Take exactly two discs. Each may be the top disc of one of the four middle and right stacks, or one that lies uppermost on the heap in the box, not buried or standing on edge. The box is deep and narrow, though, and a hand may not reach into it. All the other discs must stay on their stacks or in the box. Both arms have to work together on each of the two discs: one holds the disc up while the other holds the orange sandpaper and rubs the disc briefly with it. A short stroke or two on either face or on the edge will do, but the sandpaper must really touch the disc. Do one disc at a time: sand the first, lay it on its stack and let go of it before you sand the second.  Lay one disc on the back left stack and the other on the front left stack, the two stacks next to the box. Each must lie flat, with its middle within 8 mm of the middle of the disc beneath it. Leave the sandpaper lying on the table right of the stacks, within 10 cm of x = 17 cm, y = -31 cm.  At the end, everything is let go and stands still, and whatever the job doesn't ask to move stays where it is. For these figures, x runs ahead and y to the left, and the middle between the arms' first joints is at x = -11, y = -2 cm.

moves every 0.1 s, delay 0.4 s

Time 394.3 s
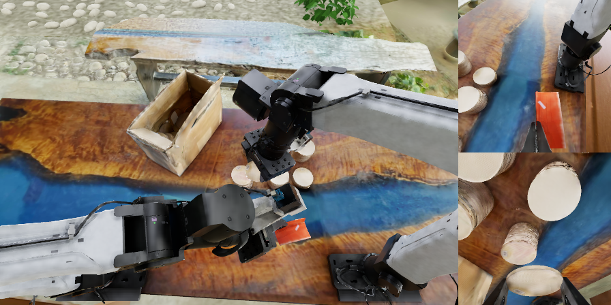C562 R515619303483598492546501411054 L525607267583555510523484404001

R493517502 L495507497
R494517501 L496505497
R496515500 L498502498
R497516500 L498501499
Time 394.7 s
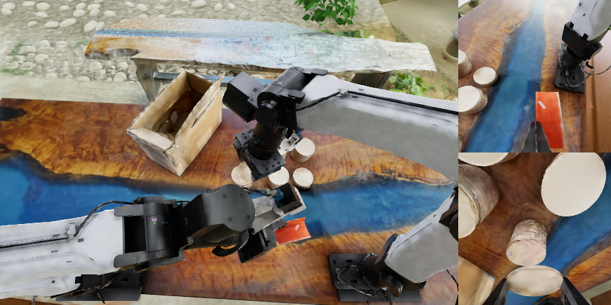C562 R511622304483598492547501412054 L525608267583555511523483404001

R497517500499500497490 L498501499
R498517499498500497490 L498501499
R499516498498500497490 L498501499
R500512498 L498501499
